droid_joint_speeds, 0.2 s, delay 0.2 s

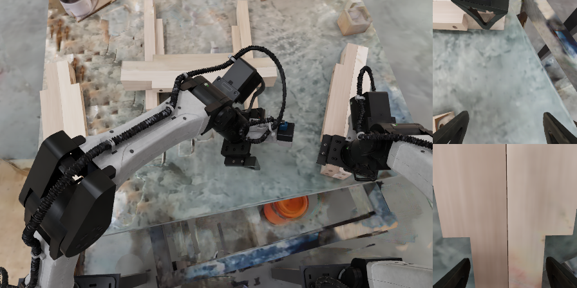R joints -1 86 45 -39 4 18, 270 -315 36, 18 -7 -98, -33 -94 1, 82. L joints -45 126 101 -45 32 54, 286 -114 88, -16 -58 -80, -96 27 0, 82. Camera 56 6 723, 36 -4 -93, -4 -100 3

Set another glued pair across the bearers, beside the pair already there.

[0.00, 0.00, 0.00, 0.01, 0.00, 0.00, 0.12, 0.00, 0.00, 0.00, 0.00, 0.00, 0.00, 0.12]
